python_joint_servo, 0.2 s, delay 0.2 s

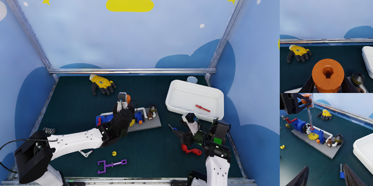R joints -22 43 33 -37 -58 -42, 230 -246 198, 66 65 -38, 70 -71 0, 59. L joints -56 94 58 19 -51 -15, 356 8 230, 98 -6 -17, -6 -100 1, 44. Camera -125 -58 883, 64 -1 -77, -1 -100 0
right.servo_j([-0.386, 0.744, 0.582, -0.648, -1.018, -0.738])
right.gripper.move(0.059)
left.servo_j([-0.980, 1.649, 1.013, 0.335, -0.897, -0.257])
left.gripper.move(0.044)

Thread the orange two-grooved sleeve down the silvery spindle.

right.gripper.move(0.060)
left.servo_j([-0.979, 1.673, 0.955, 0.417, -0.888, -0.252])
left.gripper.move(0.000)
